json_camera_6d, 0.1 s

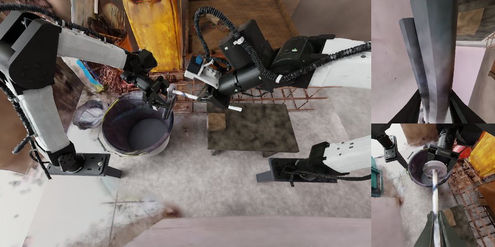R 47 -81 456, -62 17 77, 28 -87 41, 12. L -54 -80 543, 81 58 -3, 52 -70 48, 46. Camera 872, -1 -43 -90
{"right": {"position": [0.047, -0.081, 0.456], "rotation": [-0.733, -0.470, -0.492, 0.279, -0.867, 0.413], "gripper": 0.012}, "left": {"position": [-0.054, -0.080, 0.543], "rotation": [-0.262, 0.407, 0.875, 0.523, -0.702, 0.483], "gripper": 0.046}}

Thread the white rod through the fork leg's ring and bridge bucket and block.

{"right": {"position": [0.037, -0.086, 0.453], "rotation": [-0.728, -0.471, -0.498, 0.283, -0.868, 0.407], "gripper": 0.000}, "left": {"position": [-0.054, -0.080, 0.543], "rotation": [-0.263, 0.407, 0.875, 0.523, -0.701, 0.484], "gripper": 0.030}}
